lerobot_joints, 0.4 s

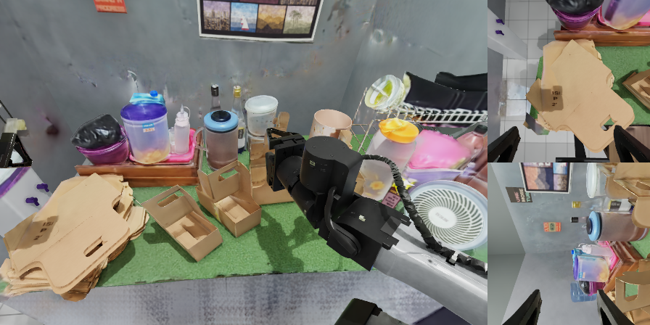R joints 37 51 42 4 23 91, 305 -160 332, 96 25 -9, -8 -5 -100, 58. L joints 14 77 99 -84 5 12, 275 361 324, 49 2 -87, 1 -100 -2, 93. Camera -81 -61 629, 74 -8 -67, -8 -100 4
{"right_j1.pos": 37.1, "right_j2.pos": 51.0, "right_j3.pos": 41.6, "right_j4.pos": 3.6, "right_j5.pos": 22.8, "right_j6.pos": 90.7, "right_grip.pos": 62, "left_j1.pos": 13.6, "left_j2.pos": 76.6, "left_j3.pos": 99.3, "left_j4.pos": -83.7, "left_j5.pos": 5.4, "left_j6.pos": 11.8, "left_grip.pos": 100}

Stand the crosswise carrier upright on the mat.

{"right_j1.pos": 37.0, "right_j2.pos": 50.5, "right_j3.pos": 43.1, "right_j4.pos": -2.7, "right_j5.pos": 24.3, "right_j6.pos": 91.6, "right_grip.pos": 63, "left_j1.pos": 13.6, "left_j2.pos": 76.6, "left_j3.pos": 99.3, "left_j4.pos": -83.7, "left_j5.pos": 5.4, "left_j6.pos": 11.8, "left_grip.pos": 100}
